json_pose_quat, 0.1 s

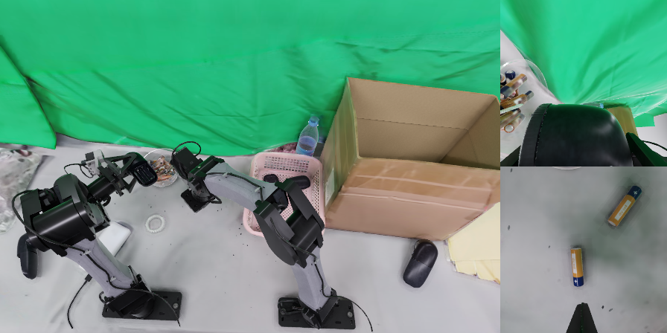R 293 110 69, 22 20 -96, 72 -69 2, 0. L 360 307 145, 79 -62 -2, -6 -11 99, 77. Camera -109 -40 877, 55 0 -84, 4 -100 2
{"right": {"position": [0.293, 0.110, 0.069], "rotation": [0.048, -0.908, -0.391, -0.140], "gripper": 0.000}, "left": {"position": [0.360, 0.307, 0.145], "rotation": [0.610, 0.660, 0.272, 0.343], "gripper": 0.077}}

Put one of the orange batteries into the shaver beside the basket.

{"right": {"position": [0.298, 0.119, 0.061], "rotation": [0.064, -0.896, -0.414, -0.151]}, "left": {"position": [0.360, 0.307, 0.146], "gripper": 0.036}}
